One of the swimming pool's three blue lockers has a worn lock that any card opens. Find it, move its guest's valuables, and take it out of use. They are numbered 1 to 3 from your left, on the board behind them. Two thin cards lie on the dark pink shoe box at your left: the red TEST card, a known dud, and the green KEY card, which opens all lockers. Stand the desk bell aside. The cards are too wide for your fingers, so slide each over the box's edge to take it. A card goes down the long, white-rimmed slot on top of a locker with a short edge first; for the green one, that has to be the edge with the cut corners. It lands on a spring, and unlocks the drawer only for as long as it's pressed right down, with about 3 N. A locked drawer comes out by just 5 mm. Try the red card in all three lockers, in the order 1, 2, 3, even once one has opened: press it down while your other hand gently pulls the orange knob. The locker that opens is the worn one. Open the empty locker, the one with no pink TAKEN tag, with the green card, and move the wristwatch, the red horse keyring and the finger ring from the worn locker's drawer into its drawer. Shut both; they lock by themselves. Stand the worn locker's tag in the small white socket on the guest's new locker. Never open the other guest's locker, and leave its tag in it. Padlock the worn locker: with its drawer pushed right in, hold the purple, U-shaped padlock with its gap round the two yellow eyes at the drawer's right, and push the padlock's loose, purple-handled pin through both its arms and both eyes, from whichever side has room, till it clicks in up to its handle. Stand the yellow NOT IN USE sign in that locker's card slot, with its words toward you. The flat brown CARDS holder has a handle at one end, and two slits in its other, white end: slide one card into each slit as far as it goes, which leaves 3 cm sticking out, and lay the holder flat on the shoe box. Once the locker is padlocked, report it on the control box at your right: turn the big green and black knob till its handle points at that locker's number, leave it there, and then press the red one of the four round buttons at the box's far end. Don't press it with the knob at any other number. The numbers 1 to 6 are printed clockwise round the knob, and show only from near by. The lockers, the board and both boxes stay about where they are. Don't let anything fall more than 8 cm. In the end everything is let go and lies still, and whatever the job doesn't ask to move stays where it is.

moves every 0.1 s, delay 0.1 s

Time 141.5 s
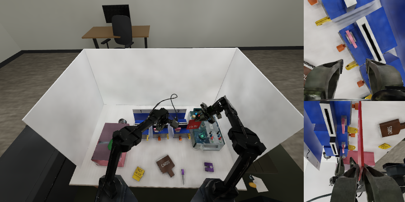C546 R562682382437577492511498401003 L508709383494598517553489584042

R430495517 L495511458504536511500
R434495518502500501498 L497516464504536511500
R435496519502501501498 L498521470503536511500
R435496519502502502498 L500531481503536512500
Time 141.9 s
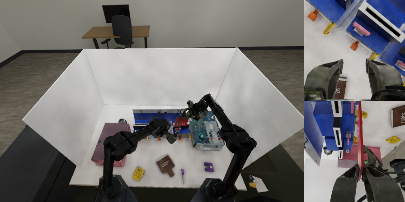C546 R539681389437577492511499401003 L507711372493596527585492552042

R434495518502502503498 L500540491502536513500
R438498518501503504498 L501548501501533513500
R442501518501504504498 L500558507500530513500
R452510517500504503498 L496557511499519510500
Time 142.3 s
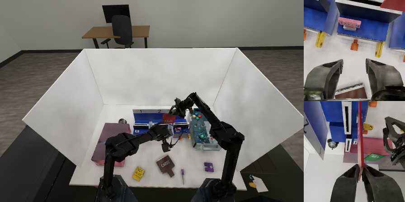C546 R520681394434575495508500400003 L508720372494594534598500518042

R459514515499504503498 L494552514498509506500
R475519510499502502498 L492537510498503504500
R487520505 L495522506498502503500
R494512503 L498513500498502502500
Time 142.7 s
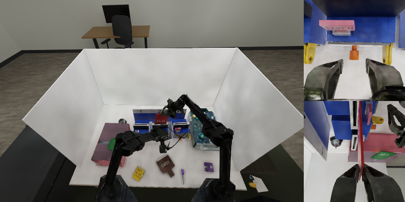C546 R508688399432574496504499400003 L507733377494593535600505506042

R497505501 L500511497498501502500
R498502499 L498512497498501502500
R498501499 L497512498498501502500
R498501498 L498509498
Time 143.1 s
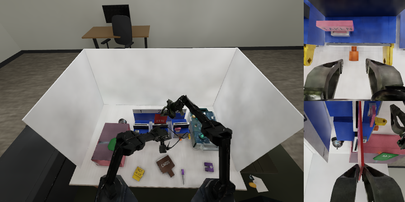C546 R508689400432573497504499400003 L507734377493594535600505505042

R498501499 L499505498
R498500499 L499503500
hold
hold
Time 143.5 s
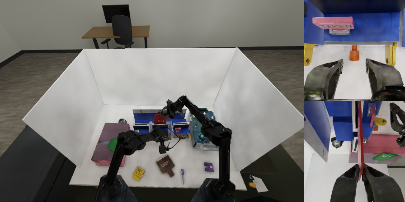C546 R507690399432573497504499400003 L506736376493594534600506505042

hold
hold
R500501500 L499508504500500501500
L498516507
L499514507
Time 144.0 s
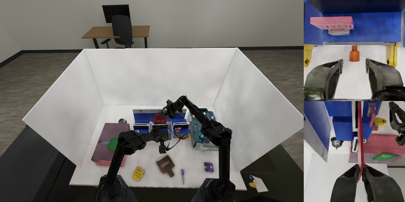C546 R507690399432573497504499400003 L506738377492594533600507504042

R500503500 L499512507
R500503500 L501511506
R501504500 L500509503
R501503499 L500503502
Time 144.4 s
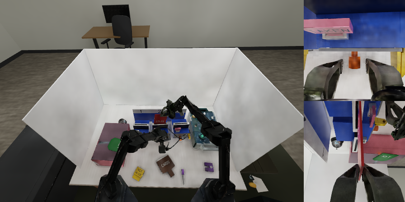C546 R507690399432573497504499400003 L506743379491594533600508504042

R500503499
R500503499
R501503500
R501504501
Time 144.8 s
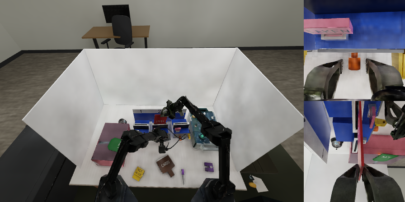C546 R507691399432573497504500400003 L506743379492594533600507504042

R500505500
R502505501
R503504501
R505505501
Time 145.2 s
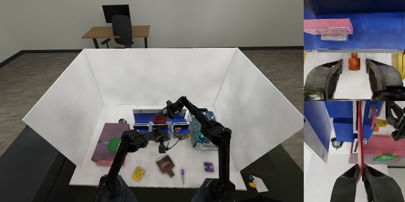C546 R507692400432573497505500400003 L506743379492594534600507505042

R505504501500501499498
R505506502500501498498
R505507501500501497498
R504507501500501497498
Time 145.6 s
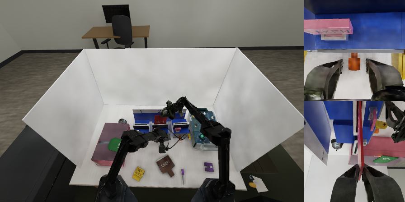C546 R508693400433574497505500400003 L506743379492594534600507505042

R502506500
R501503500
R502503500
R502501501
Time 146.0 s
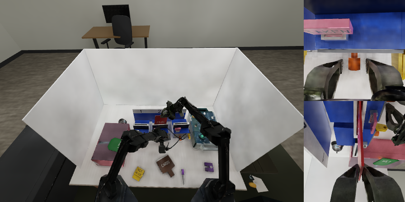C546 R508694400434575497505500400003 L506743379492594534600507505042

R503503501
R502502500
R503502501
R502501501
R502501501
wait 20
R498506500500500497498
R497512501499501495498
R496520501499501495498
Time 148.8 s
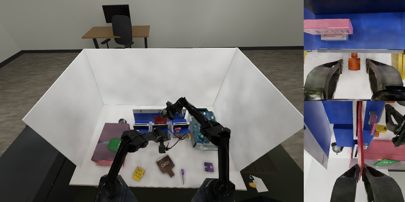C546 R507696400436577497504500400003 L506743379492594534600507505042

R495523501500500496498
R496516500
R497516500
R498514500
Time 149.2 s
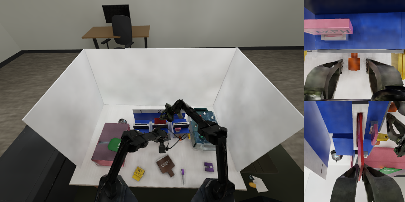C546 R507702400439579497503499400003 L506743379492594534600507505042

R499514500
R498513499
R499512500
R499511499
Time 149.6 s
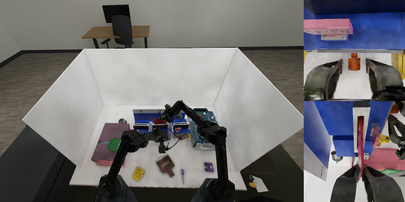C546 R506704400438578498503500400003 L506743379492594534600507505042

R499511499
R500512499 L500500500501499500466
R500511499 L501500500500500500466
R500511499 L500501499500500501479
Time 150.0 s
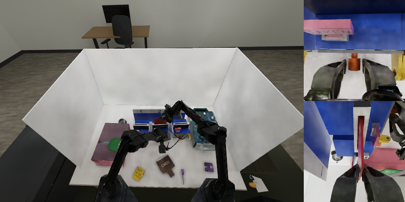C546 R506704400438578498503500400003 L506743380492594534600507506022

R500511499 L500501500500500500486
R500512499 L500500500500500500486
R500511499 L500501499500500500486
R500512499 L501501497
R500511499 L500501495
R500511499 L500500493
R500511500 L500501491
